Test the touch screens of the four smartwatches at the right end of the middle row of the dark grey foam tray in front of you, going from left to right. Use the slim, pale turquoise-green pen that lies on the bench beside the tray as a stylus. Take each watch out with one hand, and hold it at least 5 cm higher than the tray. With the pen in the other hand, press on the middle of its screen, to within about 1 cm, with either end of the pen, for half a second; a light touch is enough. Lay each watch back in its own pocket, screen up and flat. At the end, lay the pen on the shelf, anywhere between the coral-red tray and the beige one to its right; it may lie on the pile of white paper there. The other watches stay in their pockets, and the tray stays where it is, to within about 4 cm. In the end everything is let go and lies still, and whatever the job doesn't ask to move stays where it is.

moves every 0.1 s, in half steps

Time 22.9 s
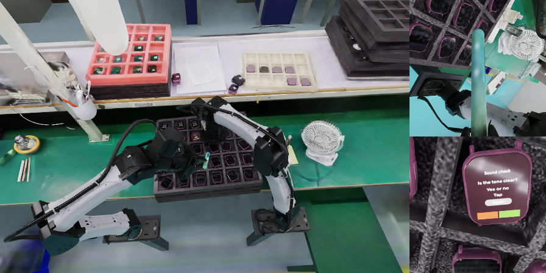C558 R506704366501600500593500537046 L499663327571565527543429556011

R508526495498504498500
R509522493
R507522492498506496500
R506522494496506496500
R506520494496504496500
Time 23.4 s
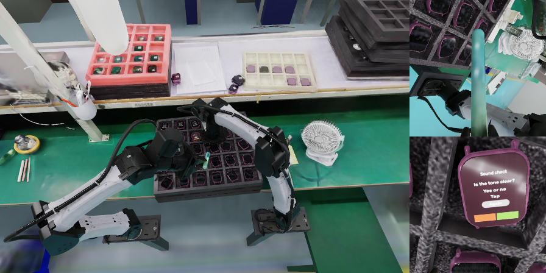C558 R506704366500600501594500535046 L499663327571565527543429556011

R504520494496502496484
R504518496496502496484
R500518496496502498491
R500518496496502498491
R498508498496500498491
R496500502
R496482502
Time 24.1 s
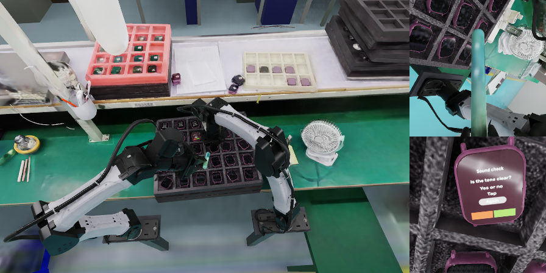C558 R506704366501600501594499534038 L499663327571565527543429556011

R494466506
R494458506502522502490
R493456508504542506490
R498452504503558510490
R498440504507566513490
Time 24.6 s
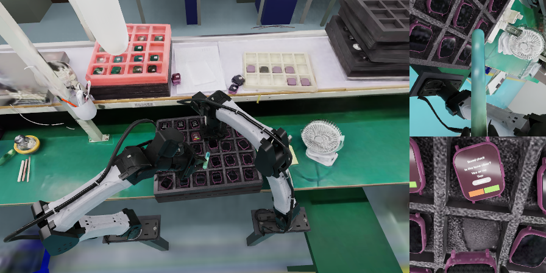C558 R506695366499600502598501521038 L499663327571565527543429556011

R500438504507562513490 L502500520
R500436506509554513490 L507502541
R500452506507536509490 L511504563498500500490
R502472504506522506490 L512502573
R502484504504510504490 L515496567
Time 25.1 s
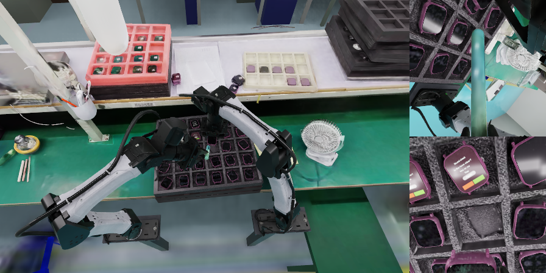C558 R506687366495600505599505491038 L501665337569567528542432560011

R504486500 L514494555502506498490
R504488500 L510492533502508496490
R504490502 L505492516502506496490
R504490502 L500492506502506496490
R502492502 L500492504502504496490
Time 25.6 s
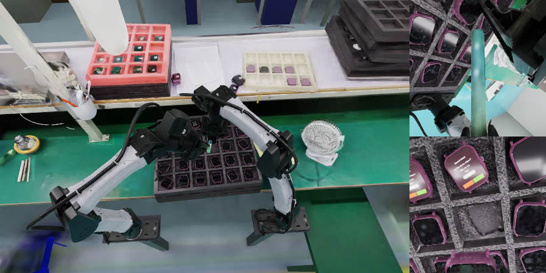C558 R506686366494600506599506490038 L502665342569567526543432559011

R502496502 L500492506
R502496502 L500494506
R502496502 L500494504
R502496502 L502496502
hold
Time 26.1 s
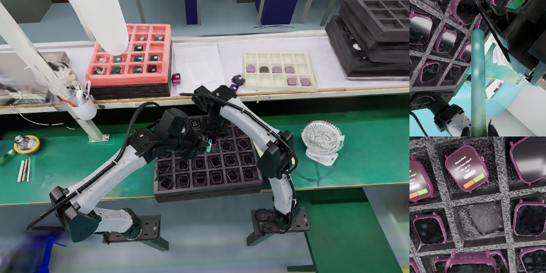C558 R506686366494600506599507490038 L502664342570566526543431559011

hold
hold
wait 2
L501514516
L502530530
L502540530
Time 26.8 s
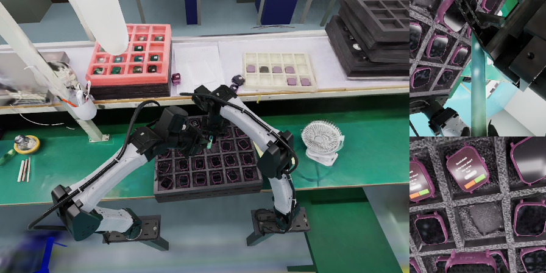C558 R506685366494600507599507490038 L503664346572563528540429557011

L500550520498502506490
L498554506496504506490
L494560500493502508490
L492552493491502507490
L495542492491502507490
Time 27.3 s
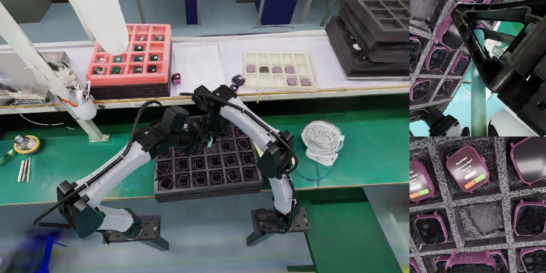C558 R506685366494600507599507490038 L504668349572563528541428556011

L495534492494502506490
L495532492494500506490
L495532492494500506490
L495532492494500506490
L495526492496500504490
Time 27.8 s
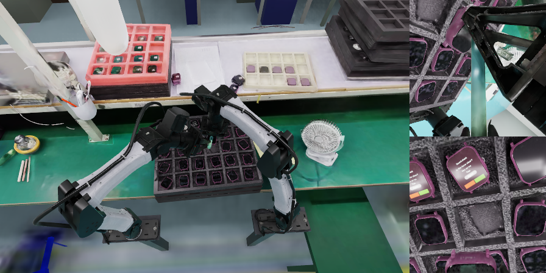C558 R506685366494600507599507490038 L503670349571565527542429557011

L496514496
L496508496
L496508496
L496508496
L496508496
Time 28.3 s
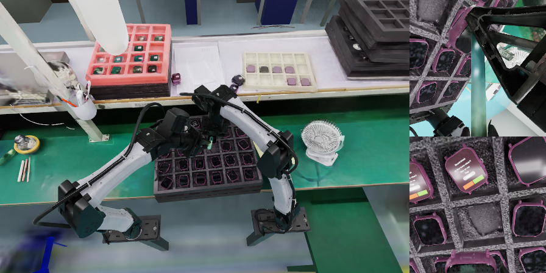C558 R506685366494600507599507490038 L503671349571564527542429556011

L496506496
L498506498
L498506498
L498506498
L498506500
L500506500
L500506500
L500506500
L500504500
L500504500
hold
R500522502496490494490 L498482474496502500490
R502544502493480491490 L494462449494504498490
R504568506491468485490 L487458411496502498490
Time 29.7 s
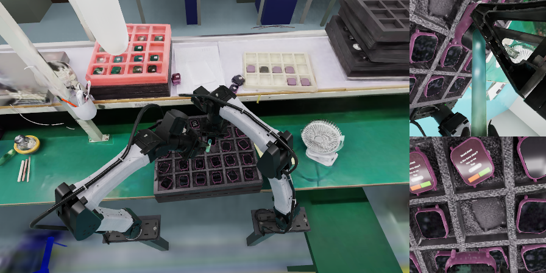C558 R505686365493600505600507496038 L501671343570567524545433559012

R509590513490464479490 L485456385498500494490
R509592511489472481490 L487454401505498490490
R510592507487482483490 L487450429509496489490
R510570503489490487490 L494458469511494491490
R510554503491496489490 L499468492509494493490
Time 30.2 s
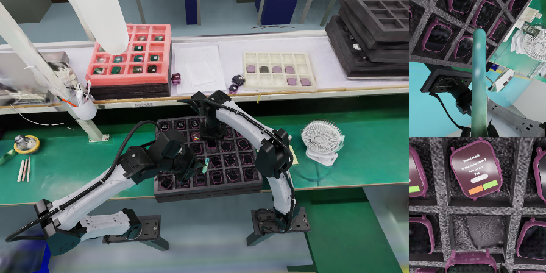C558 R505694366497600503600502509038 L499669325570569520546435560012

R508546503493498491490 L502470504509496491490
R508546505493498491490 L502468502509498491490
R510544503491500491490 L504464502511500491490
R508542503493500491490 L506460502511500489490
R508538503493500491490 L506462502511500491490
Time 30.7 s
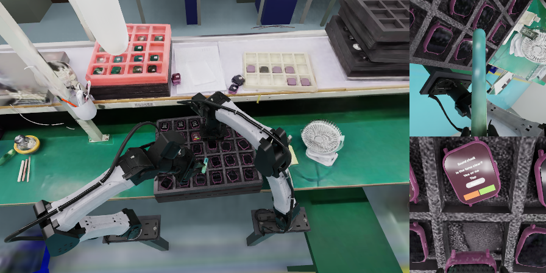C558 R506697366499600501600500510038 L498669325570568522545434560012

R504526500494500496490 L506468502509500493490
R502512500 L506476502506500494490
L506478504504500494490
L504484502
L502490502
